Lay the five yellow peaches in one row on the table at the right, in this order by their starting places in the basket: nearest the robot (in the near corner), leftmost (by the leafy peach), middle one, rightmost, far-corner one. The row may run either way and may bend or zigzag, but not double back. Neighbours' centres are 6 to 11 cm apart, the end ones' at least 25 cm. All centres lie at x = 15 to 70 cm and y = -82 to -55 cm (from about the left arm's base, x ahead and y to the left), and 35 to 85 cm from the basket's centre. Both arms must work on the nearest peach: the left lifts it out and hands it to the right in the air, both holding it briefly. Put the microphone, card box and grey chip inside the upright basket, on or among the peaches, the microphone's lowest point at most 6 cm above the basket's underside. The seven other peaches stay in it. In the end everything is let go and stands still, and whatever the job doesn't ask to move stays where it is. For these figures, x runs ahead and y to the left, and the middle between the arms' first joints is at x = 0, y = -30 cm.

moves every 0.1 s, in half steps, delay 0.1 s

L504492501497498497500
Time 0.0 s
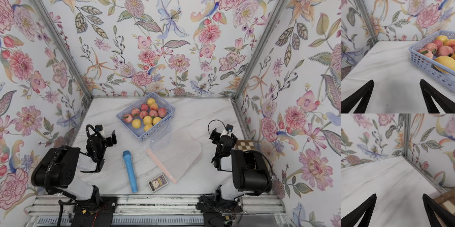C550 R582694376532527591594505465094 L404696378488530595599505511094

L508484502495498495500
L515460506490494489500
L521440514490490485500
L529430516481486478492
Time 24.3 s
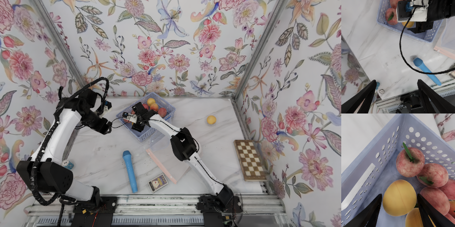C550 R444711401452579539528471592071 L416664361504597524591506459084

R490516514502504507500
R498522508
R498526506
R501528502
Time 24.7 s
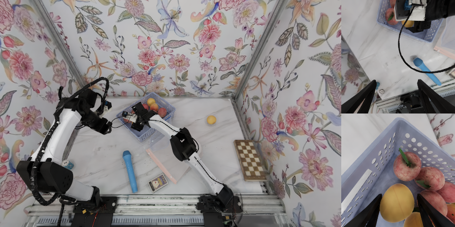C550 R443709402450576541529470591071 L416664361504597524591506459084

R502530501
R504530501
R504532499
R503526497
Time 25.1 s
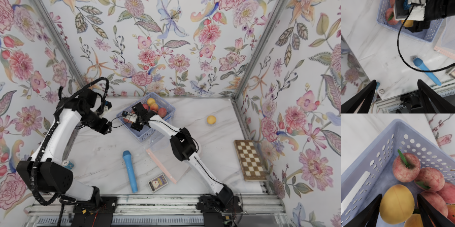C550 R443711403450576541530470591071 L416664361504597524591506459084

R503514497
hold
R500494500
R500492500
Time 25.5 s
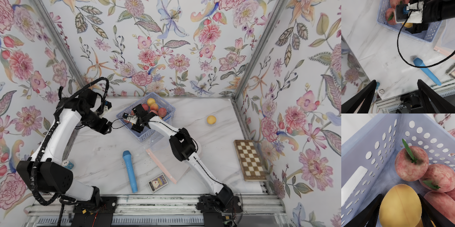C550 R443713402451577540530471591071 L416664361504597524591506459084

R500492500
R500492500
R500490500
R500490500
R500490500
R498490501
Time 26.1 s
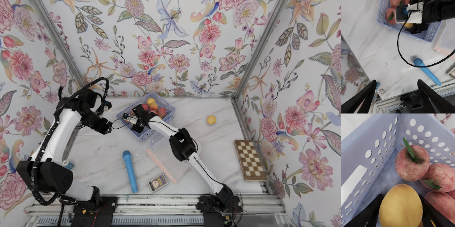C550 R443714402451577540530472591071 L416664361504597524591506459084

R498490501
R498488501
R498488501502498501472
R498490501502498501472
R498490501502498501484
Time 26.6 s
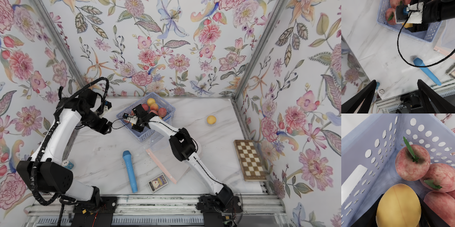C550 R443714402451577540530472591057 L416664361504597524591506459084

R498490501502498501489
R499492502500498500489
R500494500500500500489
R500476500501500502490
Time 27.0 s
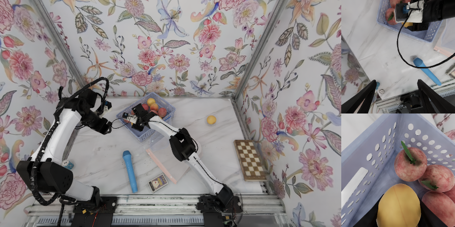C550 R443712402451577541530471591055 L416664361504597524591506459084

R502460499503500503490
R501410498512500511490
R501360498520500520490
R512318501526500526490
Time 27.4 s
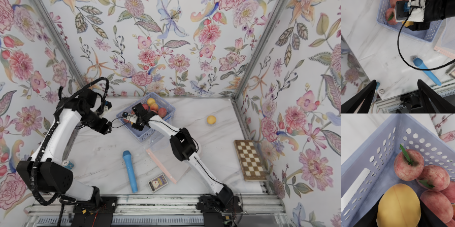C550 R444708401450577541530471591055 L416664361504597524591506459084

R519294507531502531490
R554308506524504525490
R588336504512508516490
R620370500502510507490
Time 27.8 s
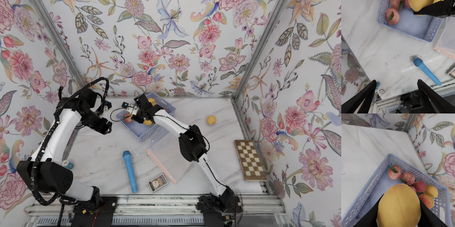C550 R448681400442565549534465587055 L416664361504597524591506459084

R636392494498512501490
R650424481491510496490
R654444472489508493490
R661468468487506493490
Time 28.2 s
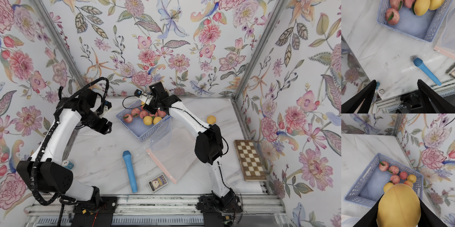C550 R470661401444563554542464584055 L416664361504597524591506459084

R666484467487506493490
R666498467489506495490
R663504468489504495490
R663510468488504497490
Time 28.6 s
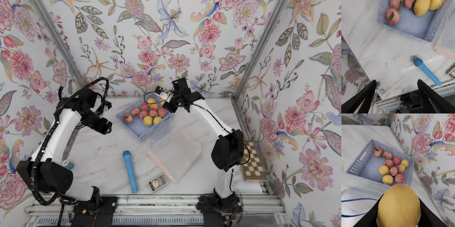C550 R501656397451568555547468582055 L416664361504597524591506459084

R662512472490502497490
R661528470488502497490
R657540469488500497490
R645564466488498497490
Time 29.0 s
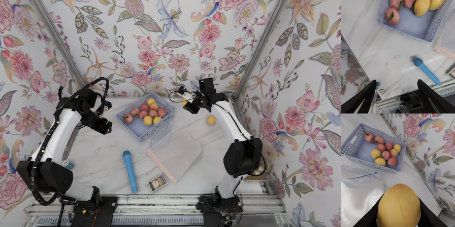C550 R527657396456570556552470580055 L416664361504597524591506459084

R636580463488498497490
R617602464490498497490
R603614469492498498490
R590624478496498499490
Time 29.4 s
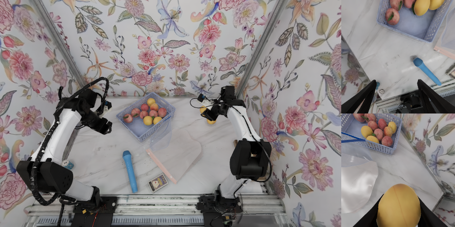C550 R554673391461577551556476579055 L416664361504597524591506459084

R584626487500498500490
R567636497
R549652501502496501490
R524644502
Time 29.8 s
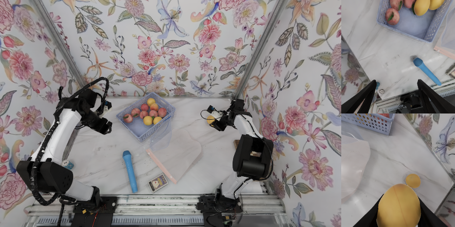C550 R567690388463578550558477578055 L416664361504597524591506459084

R507624506504496501490
R499586510508496502490
R497562510508496502490
R497538505505498503490
